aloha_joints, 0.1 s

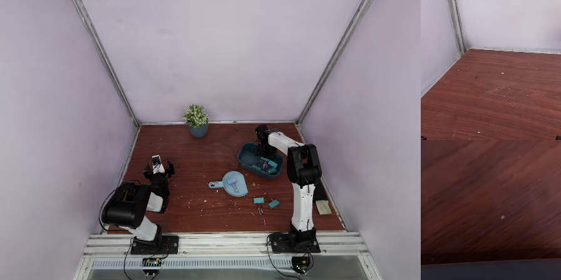R joints 11 125 95 -52 17 35, 445 -273 24, 16 -26 -95, -45 -88 17, 56. L joints -7 90 10 73 -26 2, 354 333 119, 94 32 -12, 31 -95 -9, 87. Camera -122 53 874, 64 1 -77, -1 -100 -1
[-0.121, 1.575, 0.179, 1.272, -0.455, 0.030, 1.00, 0.197, 2.181, 1.656, -0.913, 0.295, 0.611, 0.65]

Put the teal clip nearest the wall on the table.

[-0.121, 1.575, 0.179, 1.272, -0.455, 0.030, 1.00, 0.197, 2.181, 1.654, -0.913, 0.294, 0.611, 0.55]
